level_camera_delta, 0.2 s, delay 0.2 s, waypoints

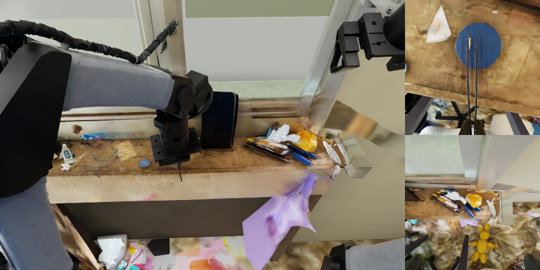R 267 233 371, 0 88 48, 100 -2 4, 93. L -59 499 368, -3 99 12, 96 -1 27, 7. Camera 539, 0 73 68, 100 0 0

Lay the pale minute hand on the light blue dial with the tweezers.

R500500500500500500500 L499504498499502500499
